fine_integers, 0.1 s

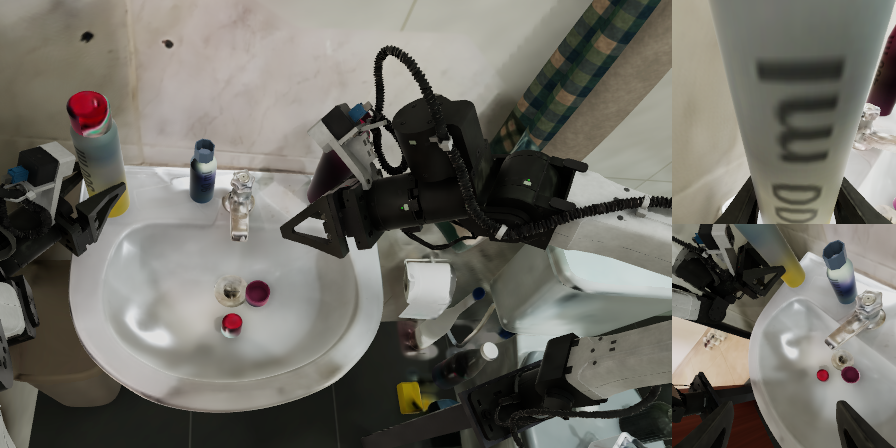R 277 -3 188, 32 69 -65, 47 -71 -52, 73. L 442 200 83, 55 -83 -5, -83 -55 3, 49. Camera 46 194 701, 36 -38 -85, -35 -90 26
27725,-263,18800,-23201,-4371,-6410,7260,44249,19957,8315,16793,-8736,15740,4867

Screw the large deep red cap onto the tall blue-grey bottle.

28589,297,22371,-20787,-7307,-9140,7324,45120,20221,7351,16696,-8683,16262,741
